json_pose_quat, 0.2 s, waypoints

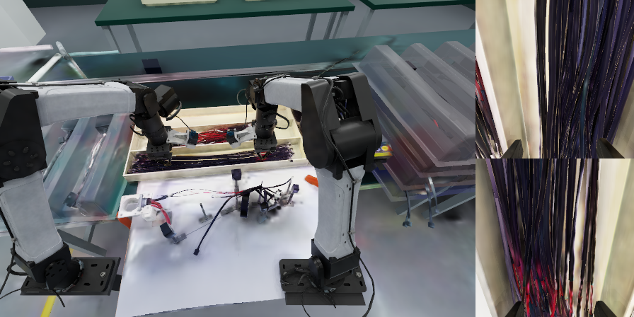R 371 -185 56, 0 0 -100, 99 10 0, 56. L 346 129 57, 2 -1 -100, -99 -11 -2, 60. Camera -65 -108 607, 59 0 -81, 0 -100 0
{"right": {"position": [0.371, -0.185, 0.056], "rotation": [0.001, 0.671, 0.742, 0.000], "gripper": 0.056}, "left": {"position": [0.346, 0.129, 0.057], "rotation": [0.005, -0.745, 0.667, -0.011], "gripper": 0.060}}

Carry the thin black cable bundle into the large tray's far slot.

{"right": {"position": [0.371, -0.185, 0.036], "rotation": [-0.003, 0.671, 0.742, -0.006], "gripper": 0.057}, "left": {"position": [0.342, 0.131, 0.037], "rotation": [0.002, -0.748, 0.664, 0.005]}}
